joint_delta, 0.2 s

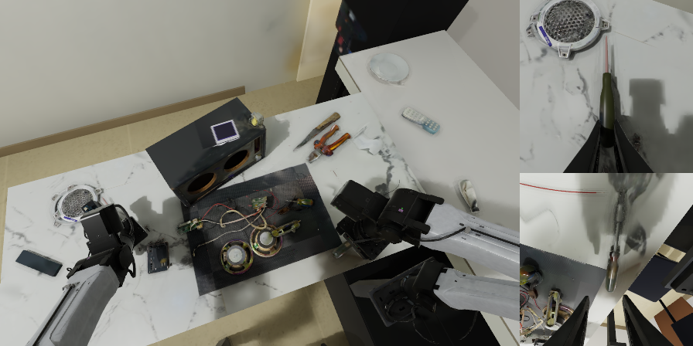R joints 27 74 46 -60 -3 102, 173 -210 70, 0 6 -100, -97 -26 -2, 46. L joints -4 110 61 -8 -13 -18, 447 319 26, 54 19 -82, 31 -95 -1, 18. Camera 171 40 720, 37 -17 -91, -41 -91 0

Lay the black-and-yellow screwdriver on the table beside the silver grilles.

R501501495486524522501 L497516494513504502483
